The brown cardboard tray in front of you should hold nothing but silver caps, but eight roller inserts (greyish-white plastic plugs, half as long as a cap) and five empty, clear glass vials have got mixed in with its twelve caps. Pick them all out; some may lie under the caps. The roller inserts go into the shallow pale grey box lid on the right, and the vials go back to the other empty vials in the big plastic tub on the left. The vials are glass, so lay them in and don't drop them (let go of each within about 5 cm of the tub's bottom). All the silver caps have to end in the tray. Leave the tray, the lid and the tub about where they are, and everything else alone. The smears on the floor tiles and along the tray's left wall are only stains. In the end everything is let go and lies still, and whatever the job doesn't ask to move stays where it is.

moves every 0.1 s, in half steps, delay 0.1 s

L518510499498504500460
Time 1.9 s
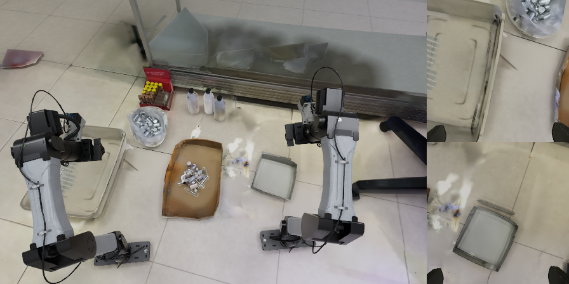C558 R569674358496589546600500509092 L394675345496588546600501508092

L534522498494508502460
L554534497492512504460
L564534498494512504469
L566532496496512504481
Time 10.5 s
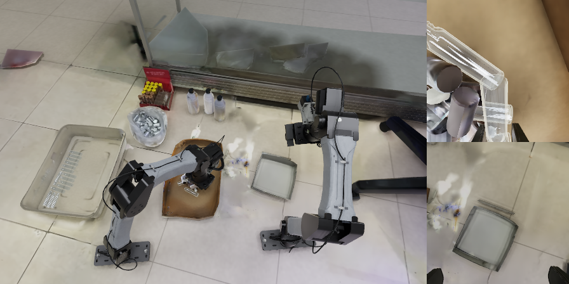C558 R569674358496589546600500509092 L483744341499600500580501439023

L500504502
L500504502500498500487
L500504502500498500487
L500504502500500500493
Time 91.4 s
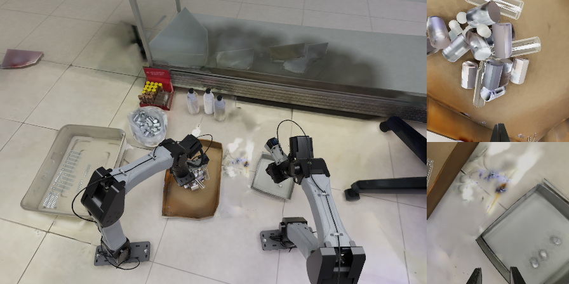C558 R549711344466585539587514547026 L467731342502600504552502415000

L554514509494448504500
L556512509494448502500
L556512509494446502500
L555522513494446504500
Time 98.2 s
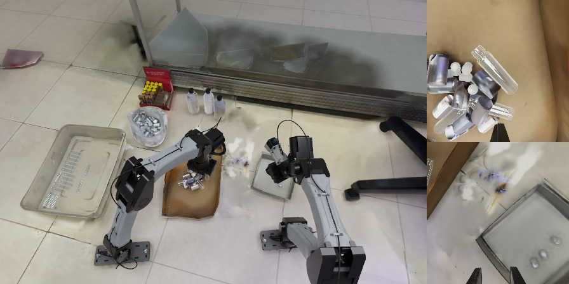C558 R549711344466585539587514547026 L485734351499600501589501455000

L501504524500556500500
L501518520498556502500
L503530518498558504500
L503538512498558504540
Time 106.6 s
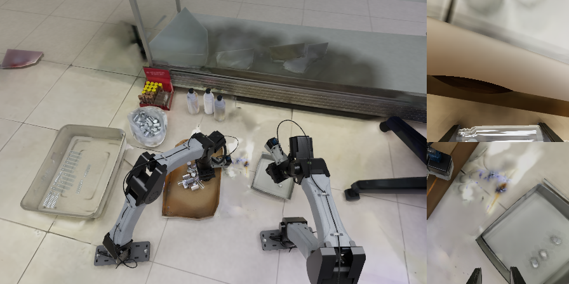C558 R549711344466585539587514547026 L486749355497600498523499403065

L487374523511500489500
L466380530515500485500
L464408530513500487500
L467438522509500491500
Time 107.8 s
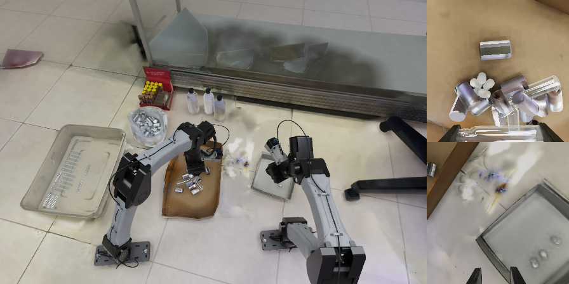C558 R549711344466585539587514547026 L477734356497600498523499403065

L499470510506500494500
L502478508504500494500
L504488504
L504494502
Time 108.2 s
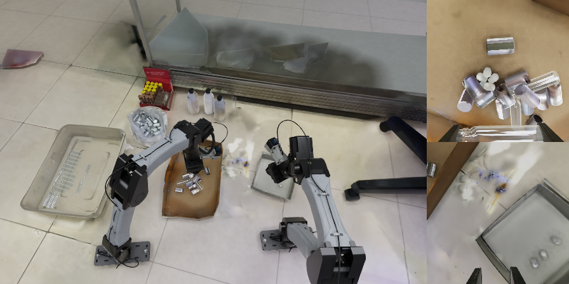C558 R549711344466585539587514547026 L476730357499600500523501403065

L506496502
L506496502
L506496502
L504498502
hold
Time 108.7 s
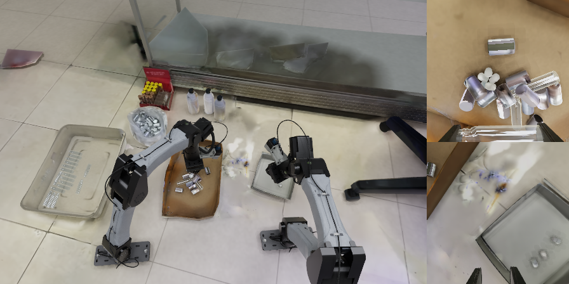C558 R549711344466585539587514547026 L476729357500600501523501403065

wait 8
L480498499500490502500
L462492500500478502500
L438486500500462502500
L422480495500452502500
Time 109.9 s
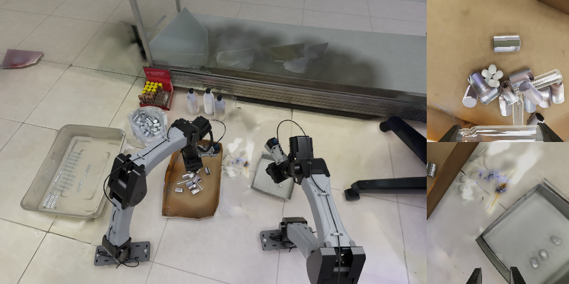C558 R549711344466585539587514547026 L474728358501600501528501404065

L418478493500448502500
L418482491498446502490
L418486491498446502504
L418488491496446502500
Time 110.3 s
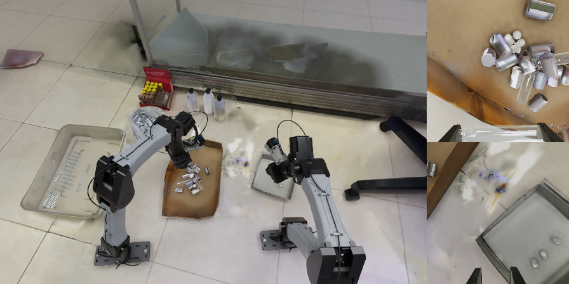C558 R549711344466585539587514547026 L461723359501600502551501414065

L419490489496446502500
L419492487496446502500
L419494485496446502500
L419496485496446502500
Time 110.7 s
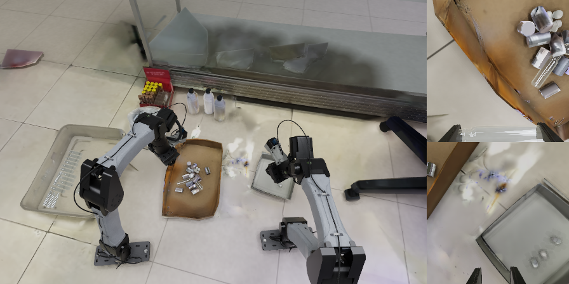C558 R549711344466585539587514547026 L449720360501600503570501429065

L419500487496446502500
L421504485494446502500
L421506485494446502500
L421508485494446502500
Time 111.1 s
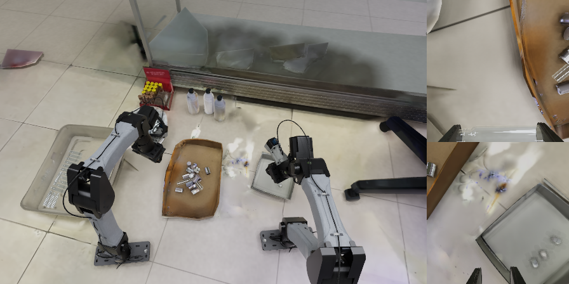C558 R549711344466585539587514547026 L436718361500600503587501451065

L421510485494446502500
L421510485494446502500
L421510485494448502500
L423510483494448500500
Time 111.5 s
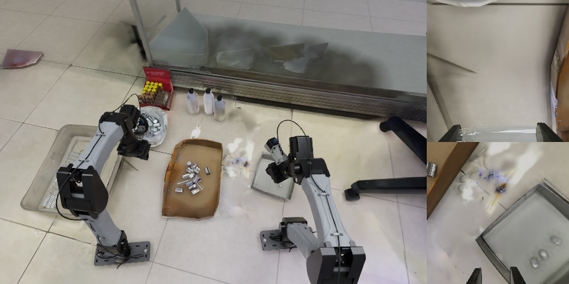C558 R549711344466585539587514547026 L420718362500600503598501480065

L423510483496448500500
L425510483494448500500
L425510485494448500500
L425510487496448500500
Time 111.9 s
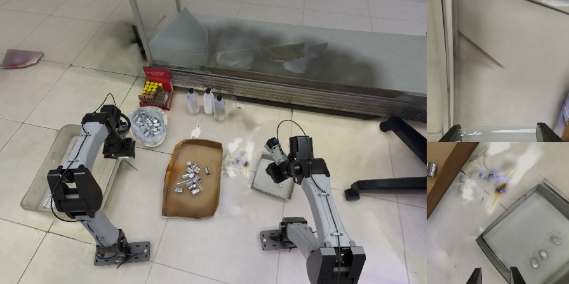C558 R549711344466585539587514547026 L408718362500600502600500504065

L424510491496448502500
L426510495496448500500
L426510501496446500500
L424514503494446500500
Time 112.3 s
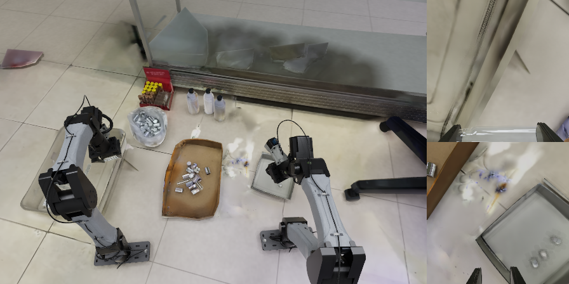C558 R549711344466585539587514547026 L394717361499600502595500531065

L424520501492446500500
L424522501492446500500
L424524503494446500500
L424528503494446500500
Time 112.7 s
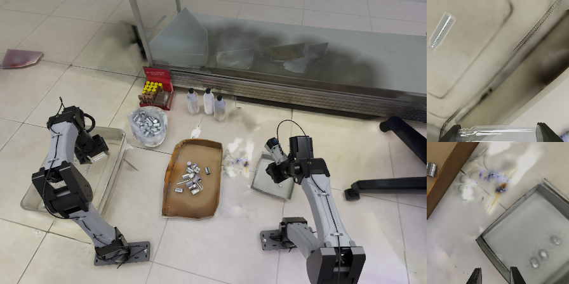C558 R549711344466585539587514547026 L379717362499600502581499558065

L428542502494448500500
L432554500494446498500
L444570501492446498500
L452580505494446500500
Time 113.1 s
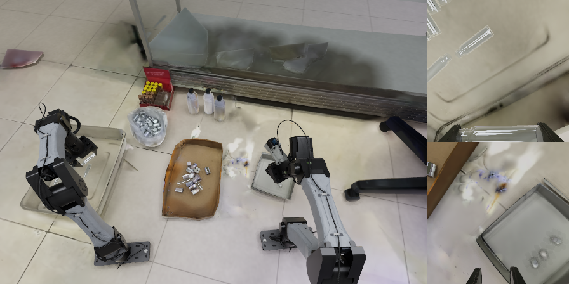C558 R549711344466585539587514547026 L368720361499600501565500576065

L470590502494446498500
L484602493492444498500
L499614484488442493500
L505618480486442493500
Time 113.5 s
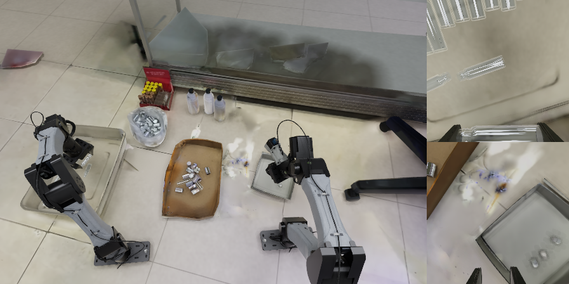C558 R549711344466585539587514547026 L360730364497600505541497591065

L507604478486448493500
L509590477486454493500
L507566478488468495500
L507550478488480495500
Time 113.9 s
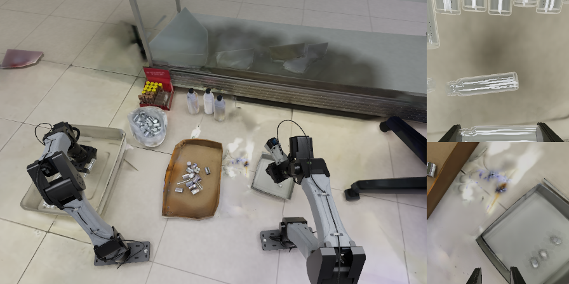C558 R549711344466585539587514547026 L360742364498600503519497598065

L507540478488488495500
L507538480490492495500
L507538480490494495514
L507538480488496497514
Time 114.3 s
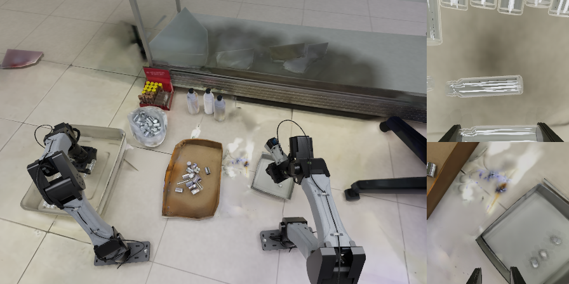C558 R549711344466585539587514547026 L360742364499600503514497599065

L507512482490508497509
L505480490494520500500
L500444496498536502500
L496418506504548504500
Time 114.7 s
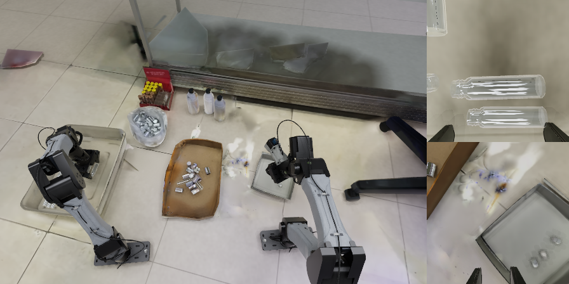C558 R549711344466585539587514547026 L362745360503600496517503599078

L493400518510554507460
L499390518511558509460
L513388517515560509469
L527390518515562509488
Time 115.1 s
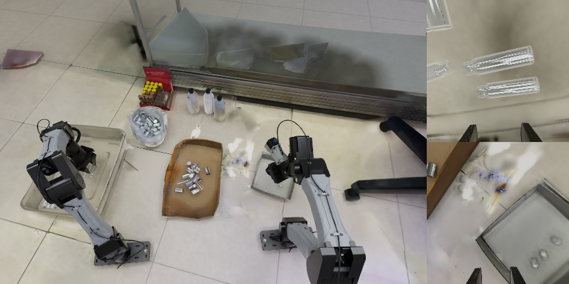C558 R549711344466585539587514547026 L363738359505600493535505593039

L545404513513562509494
L561416512513564509500
L572434506514562507500
L578450497510560507500
